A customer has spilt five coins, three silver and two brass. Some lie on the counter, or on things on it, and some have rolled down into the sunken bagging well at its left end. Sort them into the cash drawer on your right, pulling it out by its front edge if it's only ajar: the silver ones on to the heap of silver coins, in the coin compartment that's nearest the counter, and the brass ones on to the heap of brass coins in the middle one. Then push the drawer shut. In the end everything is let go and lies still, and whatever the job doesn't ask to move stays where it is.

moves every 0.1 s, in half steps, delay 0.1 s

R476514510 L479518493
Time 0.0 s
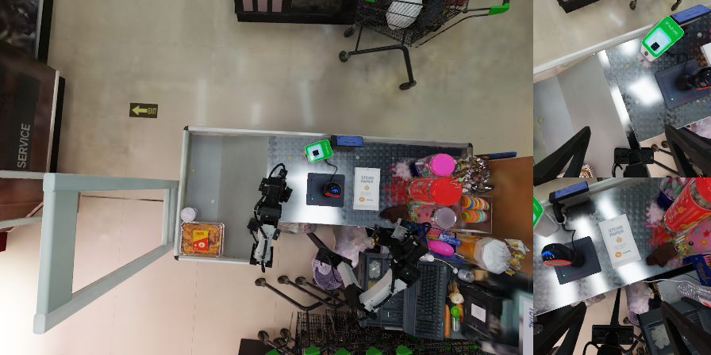C587 R641752203519588543591500460094 L514751257518589541592499462094

R452526517500498500500 L459534487500496500500
R412548531499494501495 L424558480499488501495
R390550539500494500495 L405562478501484499495
R381552548501494499494 L394570481503480500494
R385554552501496499494 L395574486503478500494
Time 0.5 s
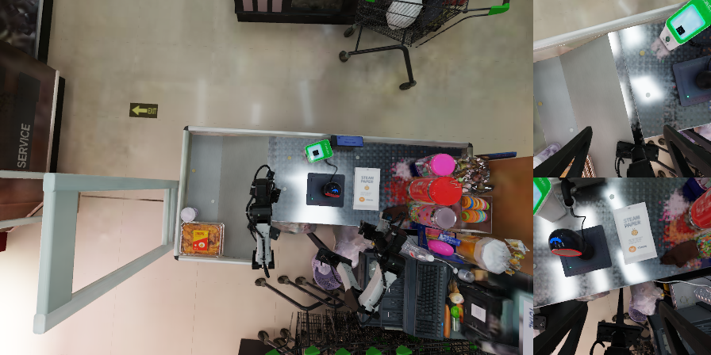C587 R622763209511592538596500471089 L495765252510593537597499478088

R390558553500498500494 L397578490503476500494
R388560558500496500494 L394578490503474500494
R387570562496496501494 L393578488503470500494
R384574565496494501494 L393578488501468501494
R382576563493492501494 L393580486500464500494
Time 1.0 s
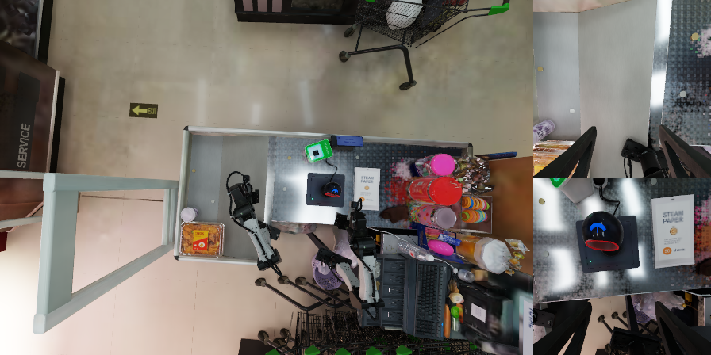C587 R596777219506594534599500484078 L471785246500595531600499505077

R381576562493488501494 L390586483497462500494
R378574562493486501494 L386594478494460500494
R375566565496486501494 L386596476494460500494
R370556570500486503494 L381596471494460503494
R368556569500484503494 L380596467494460503494
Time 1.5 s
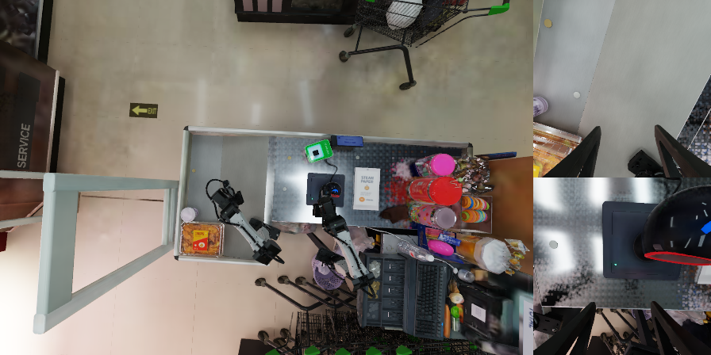C587 R570796230502597524600498498067 L449804239494597524593497536065

R367558565499486504494 L378596463494462503494
R365562560496486504494 L377596461493464501494
R365558555494488503494 L384594463494468503494
R368556549494488503494 L390588466494472503494
R392552534493492501494 L404568477497480506494
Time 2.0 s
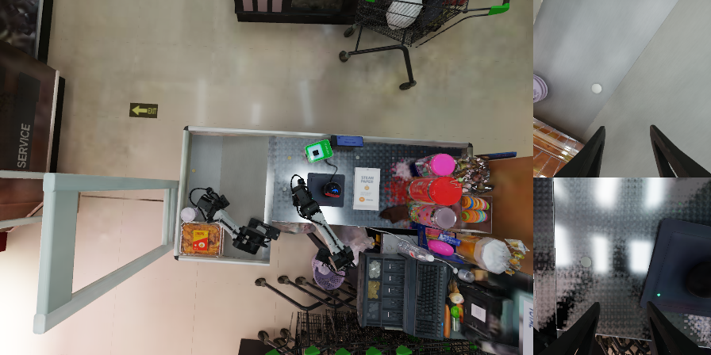C587 R543809244499597524599499510057 L427826229493599515581496558054

R419552518490494501494 L414554487500486508494
R452546503490500499494 L434534498503494508494
R470540496489502497494 L448526501503498508494
R483526489489502497494 L463512503501500507500
R489514486492500497495 L475504503
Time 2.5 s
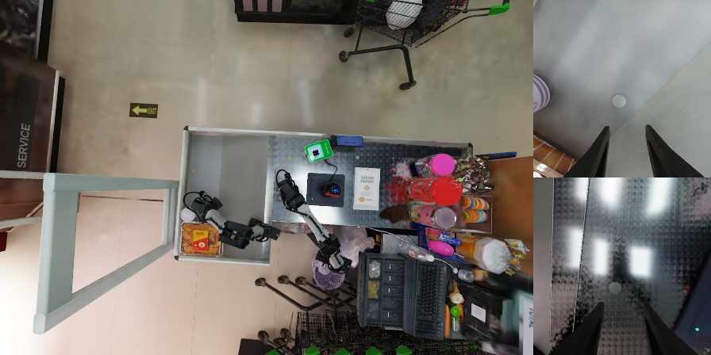C587 R532817250497597524599500512046 L418836227491599514577498563044

R494510480492500497500 L482496504
R496508479492500497500 L484496501
R496508479492500497500 L487496501
R497508480492500497500 L487496501
R497508483492500497500 L492498500
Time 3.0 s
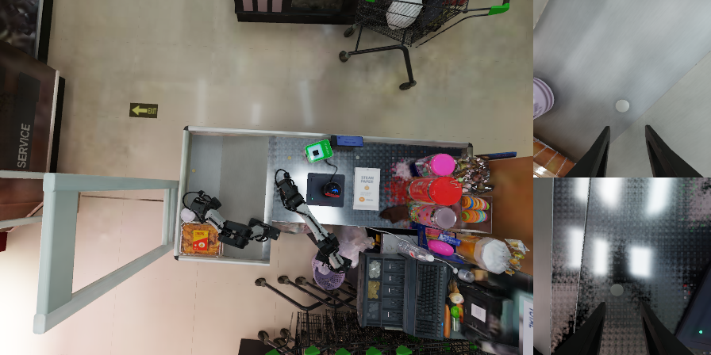C587 R531817249497597523599500512044 L415835228488598515578499563044

R499506487493500499500 L497502497
R500506494 L501504496
R501504496 L503502497
hold
hold
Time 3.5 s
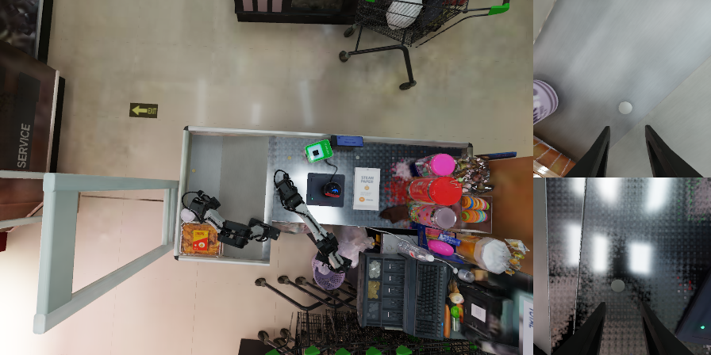C587 R531818247498598520599499512044 L415836228488598515578500563044

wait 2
R493506501 L499508501
R483514500 L496518504
R484524501 L493528504
R487530504 L490532507
R493526507 L489526508
R494522508 L486520508
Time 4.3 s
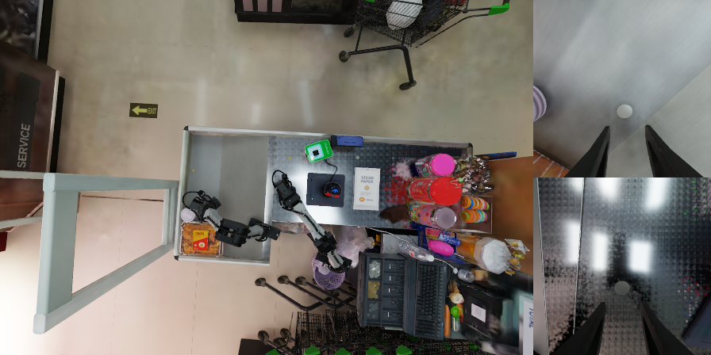C587 R530822246499598517599498513044 L415841227491599513578498563044

R496520510 L486516508503500506500
R496522510 L490518507
R497526508 L494518506
R499530504 L496518504
R500532503 L499520504
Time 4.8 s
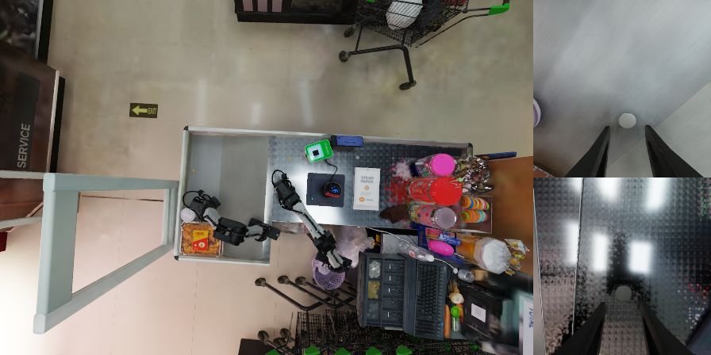C587 R529824247498598519599499513044 L413843228490598514578499563044

R501532501 L501524501
R500526503 L504520501
R499520504 L506514500
R499516504 L506512500
R500514503 L506512500
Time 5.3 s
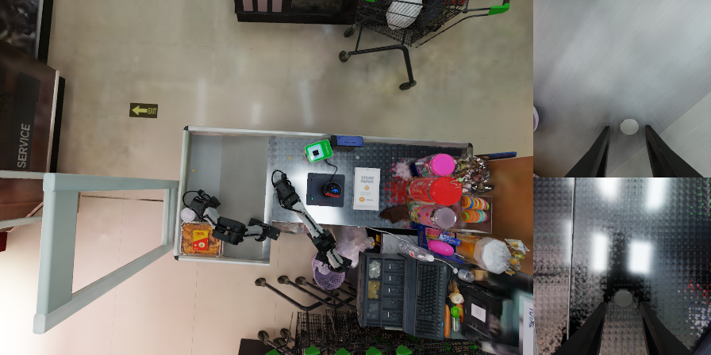C587 R529826247499598518599499513044 L413844228489598514578499563044

R500514503 L506512500
R500514503 L506512500
R501512501 L506512500
R501512501 L506512500
R501512501 L506512500
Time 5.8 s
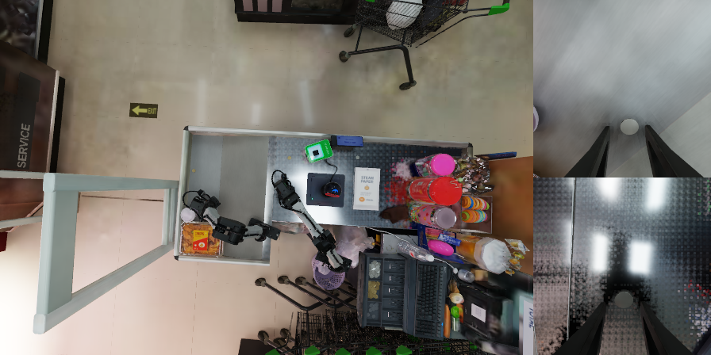C587 R529827247498598519599499513044 L413844228489598514578499563044

R501512501 L506512500
R501512501 L506512500
R501512501 L506512500
R501512501 L506512500
R501512501 L506512500
R501512501 L506512500
R501512501 L506512500
R501512504501500499495 L504512501501500499495
R500512506501500499495 L506512503501500499495
R503512506501500499494 L504512501500500500494
R503512503501500499494 L504512501500500500494
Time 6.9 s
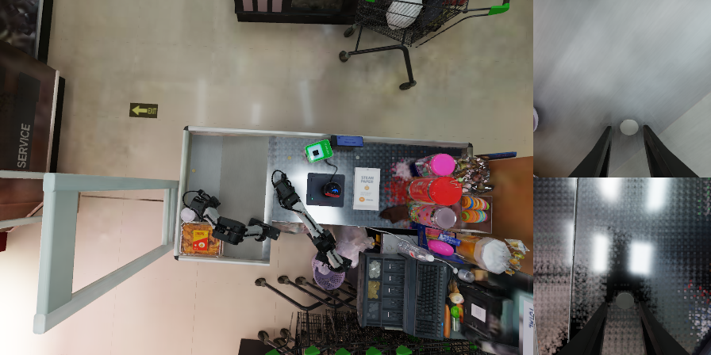C587 R528827248498598519599500513038 L413844229489598515578499563038

R503512503501500499494 L504512501500500500494
R504512501499500499494 L506512500499500499494
R503512500499500499494 L507512499499500499494
R504512499499500499494 L508512497499500499494
R504514499497500497494 L507512496499498499494
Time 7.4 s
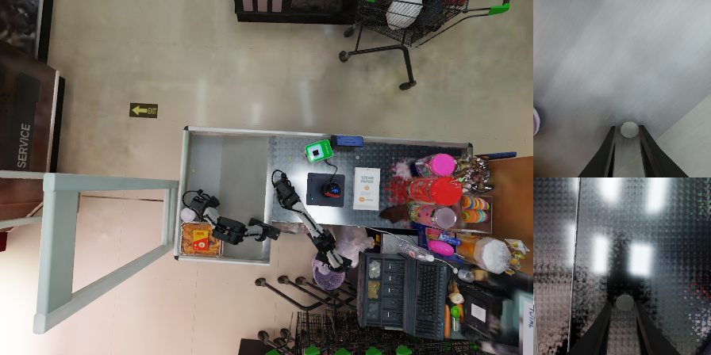C587 R528827248497598521599500512028 L412844229488598516578499563027

R506514497497500497494 L509512494497498497494
R504490496497500497494 L510490493497498497494
R506468494496500499494 L511466492496498496494
R506442489496500499494 L516442487496500496494
R506418486496500499495 L517418486497500497495
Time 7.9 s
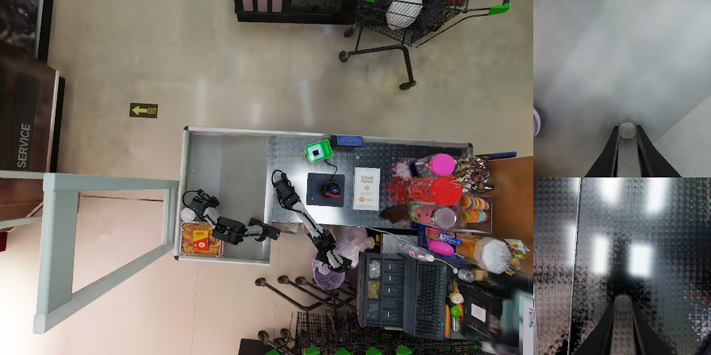C587 R528826248498598520599500512022 L412844229488598516578499563022

R504422487499500499495 L514418489499500499507
R504434490500500500507 L506428494
R503448489 L500448497
R501448493 L500458497
R500446494 L499458499
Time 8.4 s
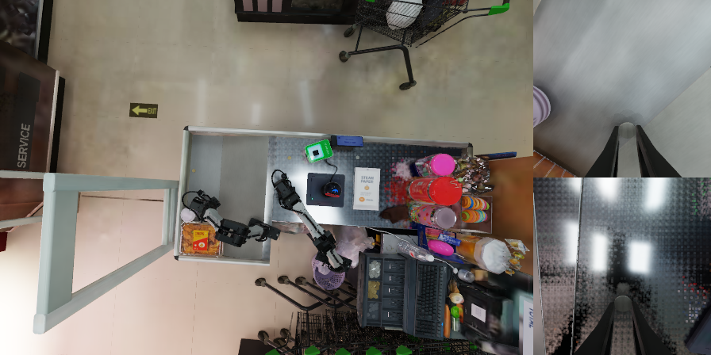C587 R529823247499598518599498512022 L414839228489598515578499563022

R499446496 L496458499
R496448499 L496462499
R494450503506500506500 L497474500
R494460503506500506500 L501490499
R496474501 L506500497
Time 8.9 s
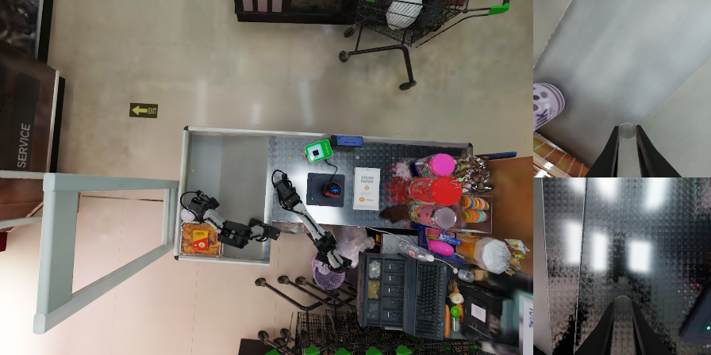C587 R529817247499598519599499512022 L413834228488598515578500563022

R497494500 L504502499
R499506499
R500510500
R500510500
R500510500
R500508500
R500508500
R500508500
R501508501
R500508500
R520496486 L517490503
R541482470499502499500 L538478504
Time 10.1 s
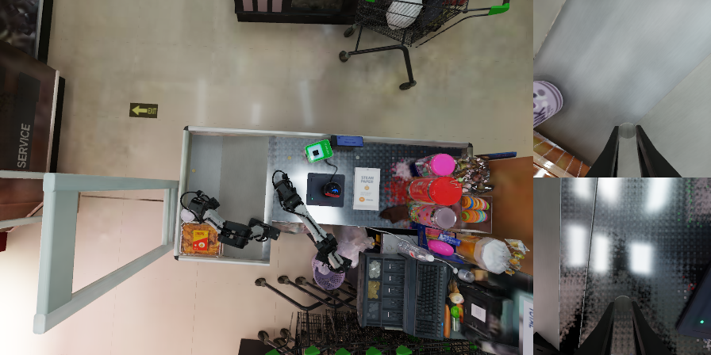C587 R529816246498598520599499512022 L414834228488598515578500563022

R575472448501510499500 L576472509499508499500
R592452448510518504500 L612474513497516494500
R610444447518530507500 L640482519493526490500
R626450454524540507500 L651484516492530489500
R639462455524548504500 L656480515490534490500
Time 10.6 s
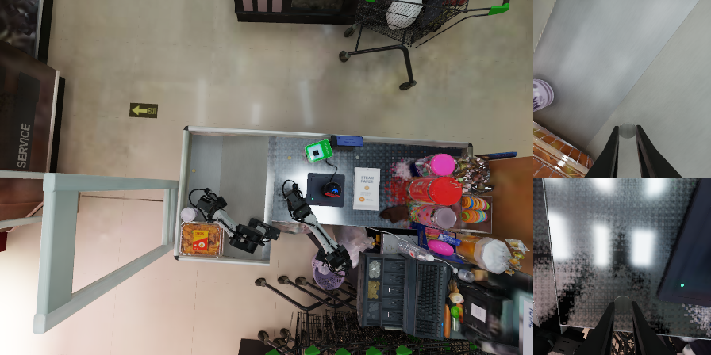C587 R548812229502599516600498502022 L431825232488598518586501551022

R646468457524552501500 L654476513487538490500
R649468459524556499500 L653472509487540490500
R651468457524558496500 L653474503484540490500
R653468452523560494500 L654476493482542490500
R657470445520562492500 L656478489482542490500
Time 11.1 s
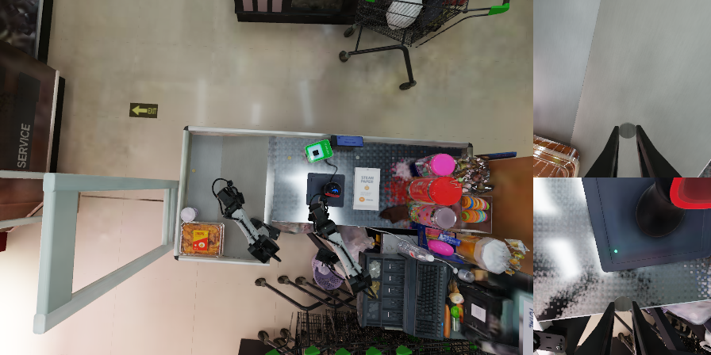C587 R577805215508597524595500468022 L460815241493598521598502520022

R660474440514564492500 L654482482480542491500
R661476430509564489500 L650484478479542493500
R661482416501564490500 L646486471480542494500
R659486404496562490500 L640484471483540497500
R654488394492558491500 L633484469489538500500
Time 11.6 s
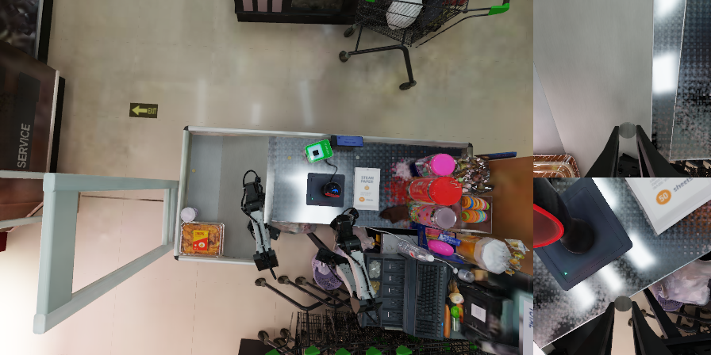C587 R608798203519594528572506431022 L492810241504599516598499481022

R647490387489554494500 L630486469493536501500
R632494380486548497500 L626494465496534501500
R615498377484540501500 L623500462497532503500
R597502379484532507500 L622510458500530503500
R584504380486528511500 L620516457501528501500
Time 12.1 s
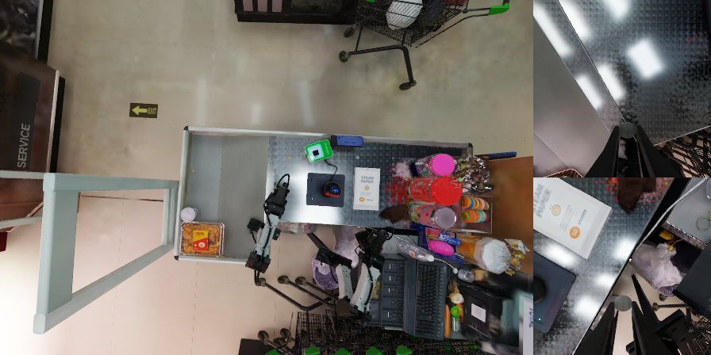C587 R638794181530594514534503406022 L521809234509599512585498448022

R572504383489522511500 L619526455503526500500
R567500386491518511500 L620536457504524499500
R561498383494516511500 L623540457506520497500
R558496380497514511500 L625542455507518496500
R546500379499510510500 L620540459509514494500
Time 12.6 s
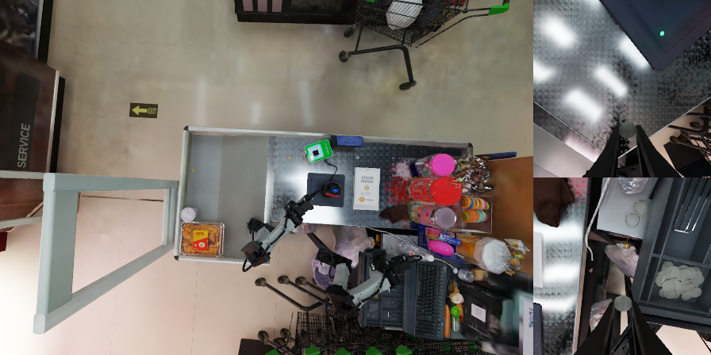C587 R653795153525597501505500400022 L545815220511599507568498427022

R536504383500506508500 L619534464510512493500
R526520407500498506500 L610524475510508490500
R521534428501494504500 L600520482510504490500
R521542456500490500500 L579520489509498492500
R523548475500488497500 L562524492507496493500
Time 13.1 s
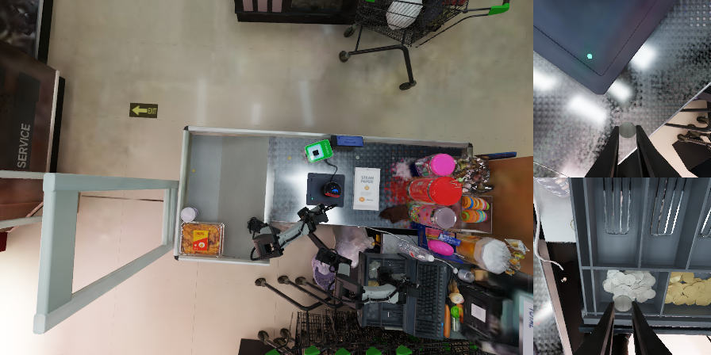C587 R657799133519598498494499400022 L563820211513599508559499419022

R518550484500490497500 L548526494506494494500
R520546489501492496500 L544528496506494497500
R518532490501494496500 L535522499506494497500
R514522494501494496500 L528514503504496496500
R510514496500496497514 L520508506504496496514
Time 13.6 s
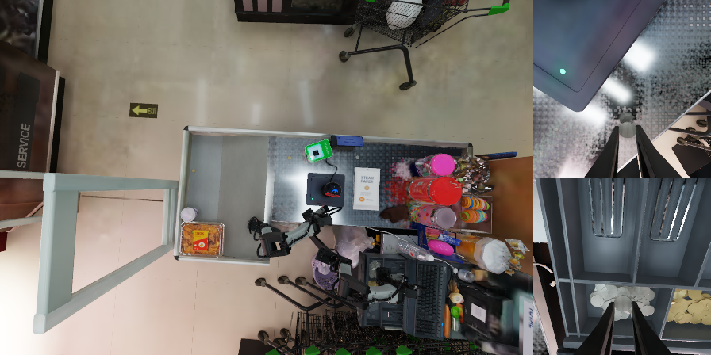C587 R659805131519598499497499400022 L568824210514599509560499420022

R506512497501496499512 L517506506506496497513
R503514497501496499508 L514508506504496499508
R503514497 L514508506
R501512499 L513506504
R503506500 L510504501
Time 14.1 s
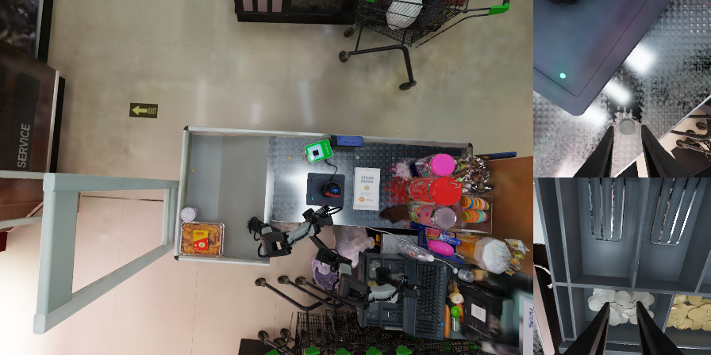C587 R660806131520598499499500400034 L569824210514598510561499421035

L506500500
hold
hold
hold
hold
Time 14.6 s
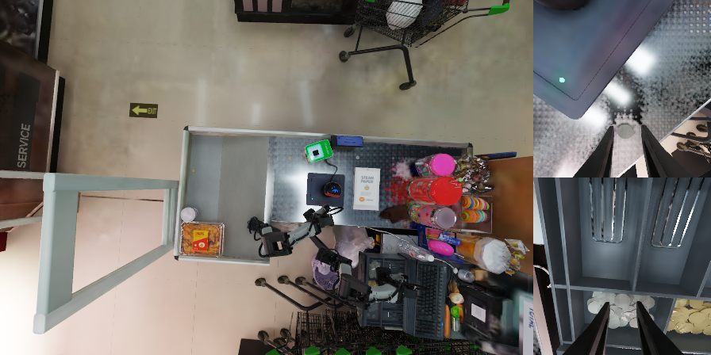C587 R660806131520598500500500400034 L570824210515598511561500421035

R496476504 L482486507
R493452510 L466470514
R484434530500498500500 L432458531501492499500
R479420547500494497500 L401448545503486497500
R460428585500486494500 L367454551504476499500
R446442610500482494500 L347470548501474504500
R437454624499480493500 L339482545503470506500
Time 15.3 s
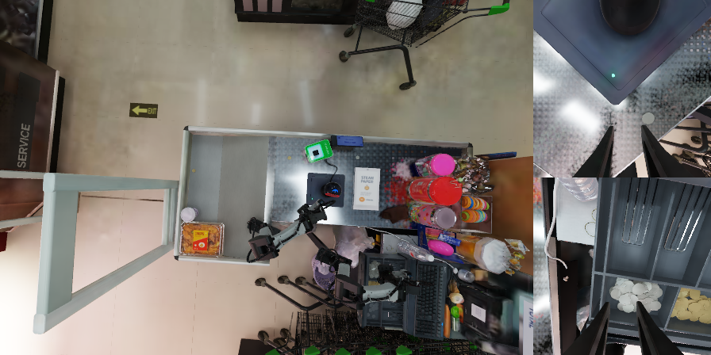C587 R658796145524597505512502401034 L557813222522596519572497431035

R439460623499482493500 L340486543503468506500
R442460617499484490500 L341492536503466506500
R447458614499484487500 L346496532503464503500
R453446620501482482500 L351504526503464503500
R457440627506480477500 L359510522501464501500
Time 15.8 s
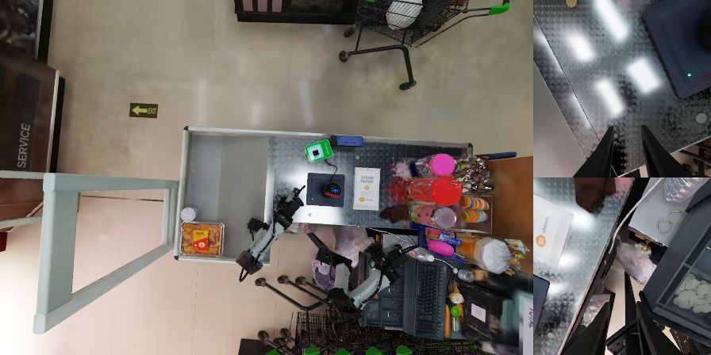C587 R645791175526596514541502409034 L526807237515593535592500460035

R459442631507476479500 L368516518503466500500
R460444636509472477500 L378520517503466497500
R461440643514470475505 L384524519507466496505
R459438651520466475505 L388522529513464493505
R450440654524462476500 L387526539520460494500
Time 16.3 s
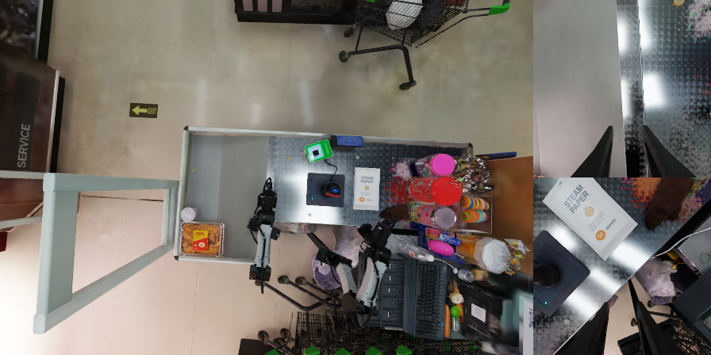C587 R631785203526593525567500426038 L496808244499591541600502498039

R444442657526458477500 L385528546523458494500
R433448657527456479500 L385532552524456499500
R425450657528452480500 L381530556527452501500
R412456652530450482500 L378530559530450504500
R403462650530448485500 L370530559530444507500
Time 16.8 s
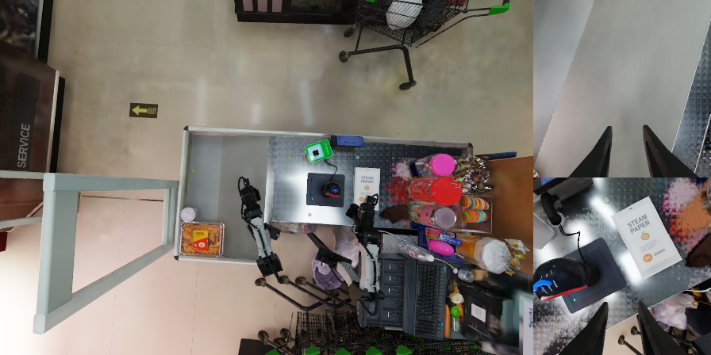C587 R615782232521588542588501452038 L470815251483588545594501534039

R392472644530448487500 L364530556530442510500
R381478641530448490500 L357526555528438514500
R369490635531448494500 L350520556530436518500
R362496631531448497500 L344508562531436523500
R360508625531448500505 L336496567531436526500
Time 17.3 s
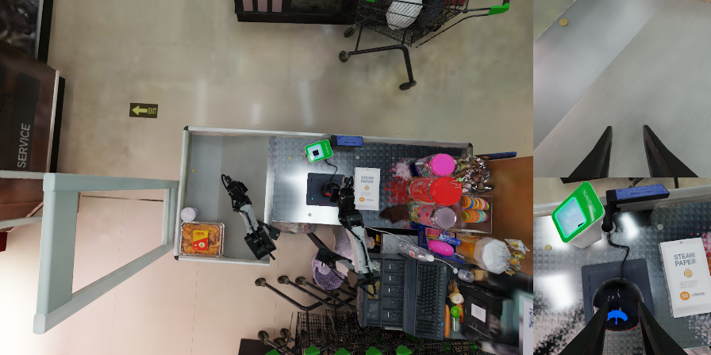C587 R592787255508584554599500485038 L445828258463585539574501567039

R358514621530450502505 L333494562530436527500
R357524614530452504500 L333496556525438526500
R355532610530454504500 L339502548521440524500
R357544606528458506500 L344504542517444523500
R360550603528460506500 L350506536514448520500
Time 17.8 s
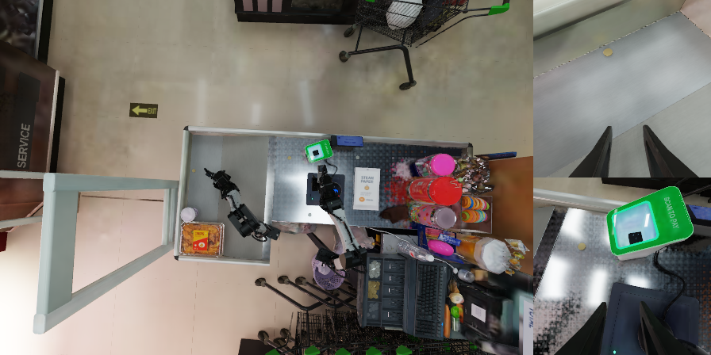C587 R567802272490580559599501515042 L415832270441575529545501589039

R368552600527464507500 L364508528511456517500
R375552599525466509500 L375510519508462514500
R395536590523476509500 L404514508503474508500
R412522582521486507500 L424520500500484503500
R432504565518492507500 L449524491496490499500
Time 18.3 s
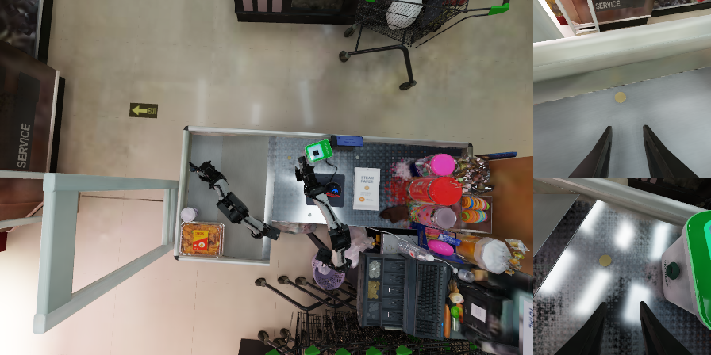C587 R548821287478577559594502533042 L392834278429568521526498596039

R445492552517496506500 L462528487494494497500
R460484537516498504500 L479524484494496497500
R470480527513498504500 L489520483494498497500
R474478520511498503500 L494514483494498497500
R477478520511498503500 L494512483494498497500
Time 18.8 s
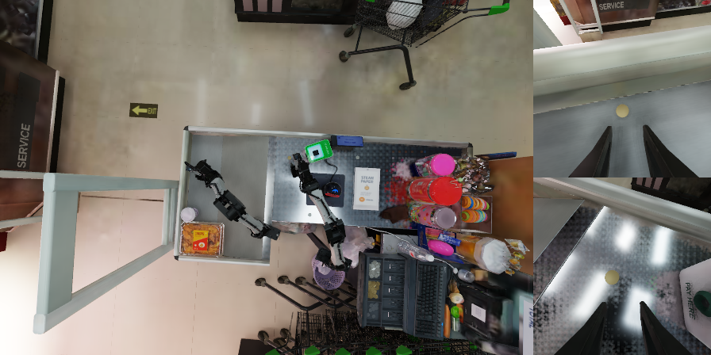C587 R544822291476575561594502534042 L388836279429568519524498597039

R476480518511498503500 L493510484494498497500
R476482518511498503500 L493510484
R479482515508498503500 L494510486
R486488511507500501500 L497510489
R496494507 L501506496
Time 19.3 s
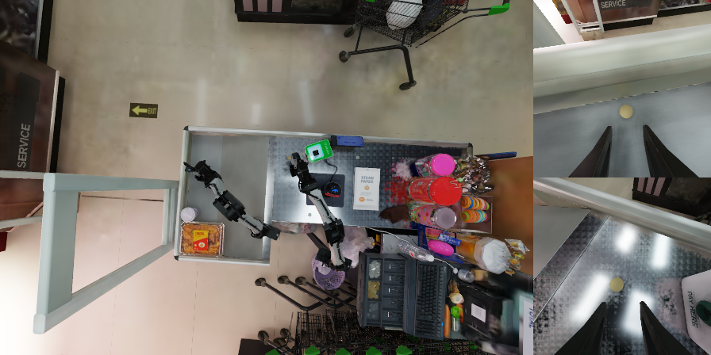C587 R540820293474573564593502536042 L387837277429569517523499597039

R503500503
R504502501
R504504499
R504504499
R504504499
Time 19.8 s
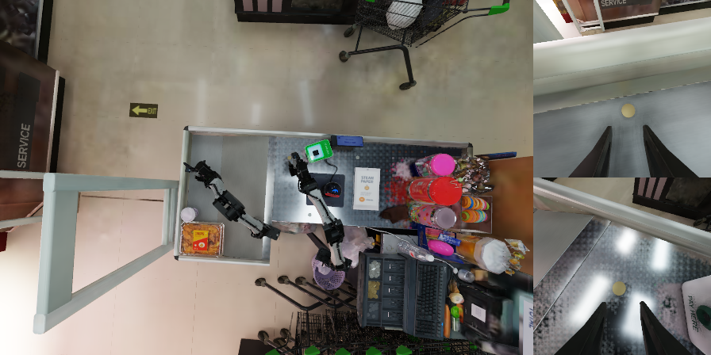C587 R540819293474572565594502535042 L387837277430569517523500597039

R504504499
R504504499
R504504499
R504504499
R504504499
R493506504 L487502504
R480510511 L477502508
R477514517 L472510511
R477514517 L473518504
R486516508 L480524497
R491516506 L486524494
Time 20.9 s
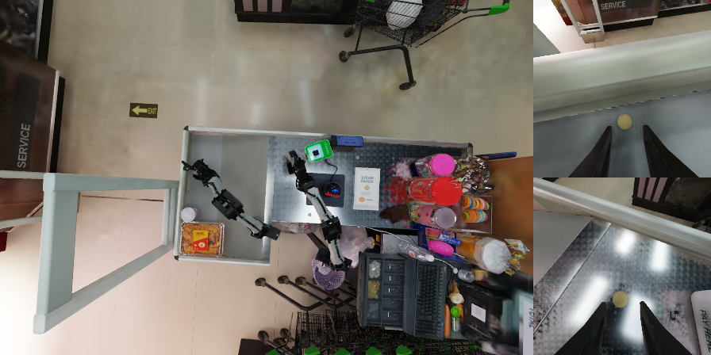C587 R537823297474570566593501536042 L383839279429568517523500597039

R496516499 L492522497
R497516497 L494518500
R497514494 L496516501
R497514494 L496516501
R496514496 L494514503
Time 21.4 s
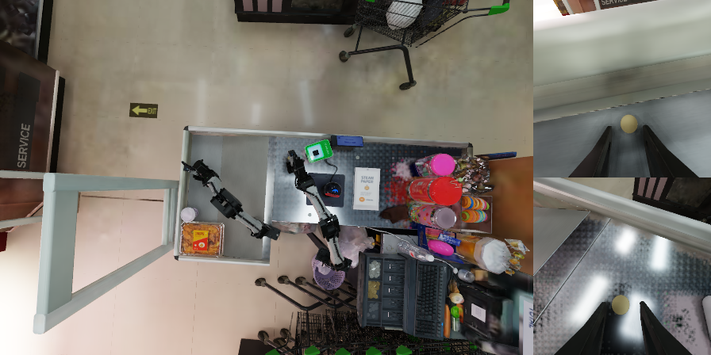C587 R537826298474571565593501536042 L382843278430570515523502597039

R496518496 L493516504
R496518496 L493514504
R497518494 L496514501
R497518494 L497514500
R499518493 L499514499
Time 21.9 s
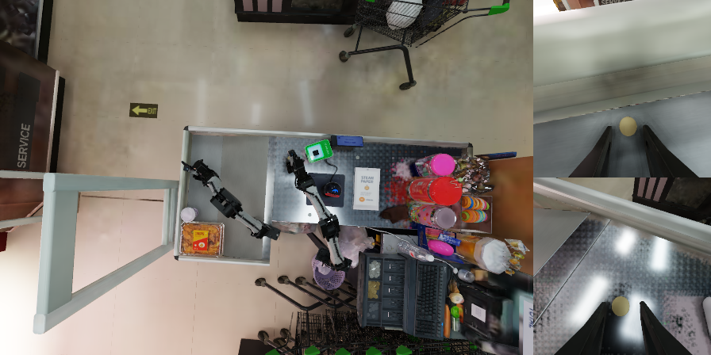C587 R537826298474571566593501536042 L382843278429569516523501597039

R499518493 L499514499
R499518493 L497514500
R499518493 L499514499
R499518493 L501514499
R499518493 L504514499
R500516492 L506512497
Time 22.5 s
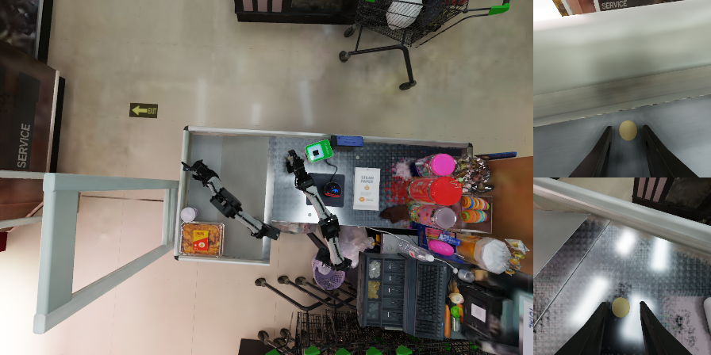C587 R537826299474570566594502535042 L381843279428567517523500597039

R500516492 L507512496
R500516492494498497500 L507512496
R500516492 L507512496
R501516490 L507512496
R503516489494500497495 L507512496497500497495
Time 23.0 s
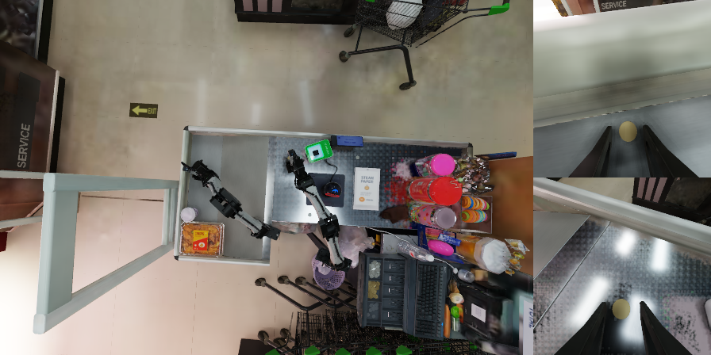C587 R536826299474570567594502535042 L380843279428567517523499597039

R501514490494500497495 L507512496497500497495
R503514489494500497494 L507512496497500497494
R506514492494500497494 L507512496497500497494
R506516492494500497494 L507512496497500497494
R509514492494500497494 L508512497499500496494
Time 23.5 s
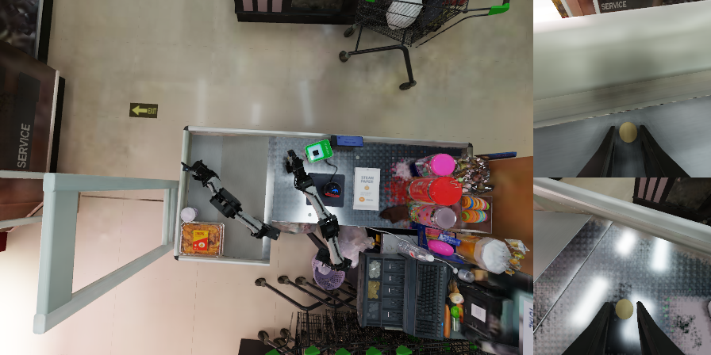C587 R535826298473570567593502536033 L380843279428567517523499597029

R510514493496500499494 L508512497499500496494
R510512496496500499494 L508512497499500496494
R513512496496502499494 L510512499499500496494
R510512496496502499494 L510512499499502496494
R510490493496502499494 L513490499499502496494
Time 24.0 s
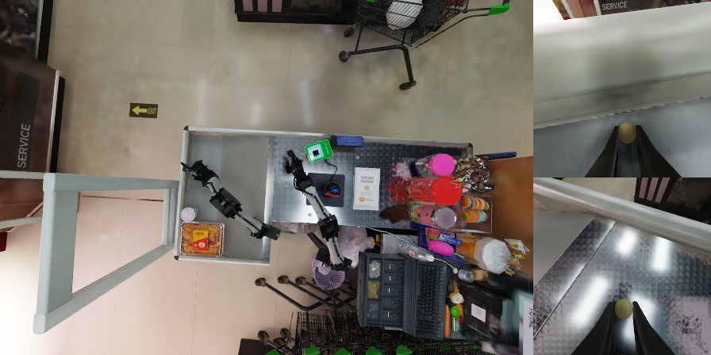C587 R534826298473570566593502536023 L380843278428567517522499597021

R513466490496502499494 L516466499499502496495
R520450475497502497494 L534450494499502496495
R527434456497502497495 L551436489499502496507
R523434463497502497507 L544436490
R513434487 L525436503
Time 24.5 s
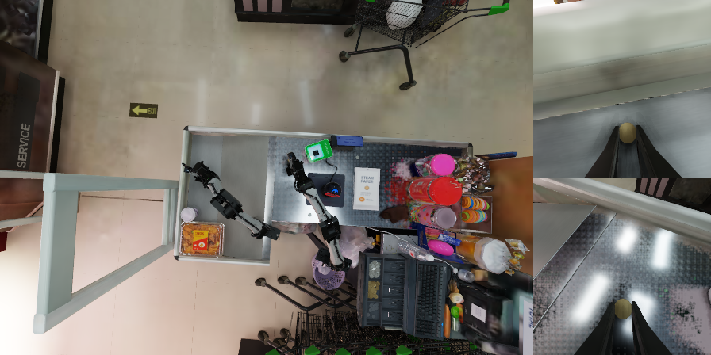C587 R537826291475574562593502536021 L386843275431571515523502597021

R503434508508502503500 L507438513507498507500
R501434510510502504500 L500438511508498509500
R501434510510500504500 L499438513508498509500
R503436511510500504500 L500438514510498510500
R499438516513500504500 L496440516510498510500
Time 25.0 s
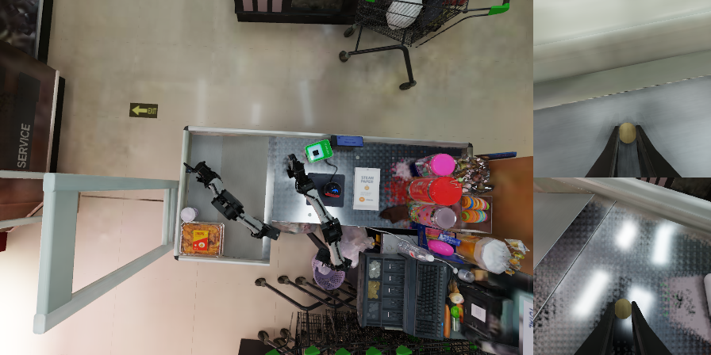C587 R538826289476577559593501536021 L388843274433573514524503597021

R493438521516500507500 L489440517511498511500
R489440525517500509500 L480444517511498511500
R487444524517500509500 L480456511508498511500
R489454523516500507500 L483474508506498509500
R489468520514500506500 L486486506504498507500
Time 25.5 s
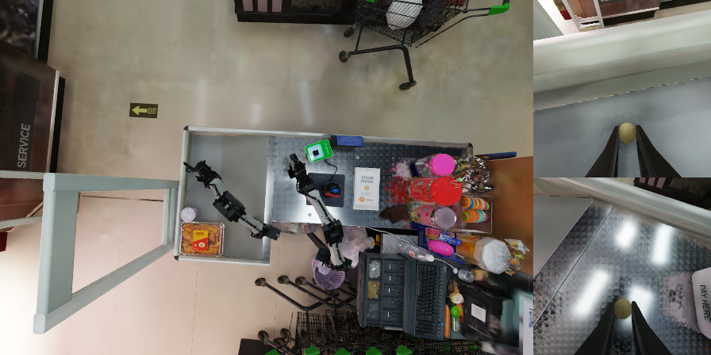C587 R539821290476576561593501536021 L388837276432571516524501597021

R490480518510500504500 L487488504503498506500
R493490513507500504500 L487490504503498506500
R494494508 L487490504503498506500
R494496506 L487490504503498506500
L490492504
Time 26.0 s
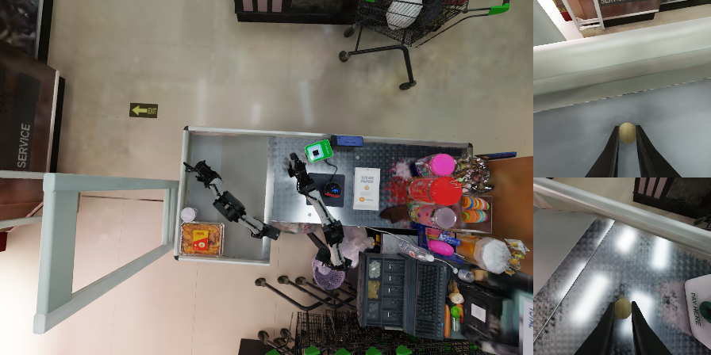C587 R538818292474572564593502536021 L388836276431570516524500597021

L493496504
hold
hold
L501506499
L503506497
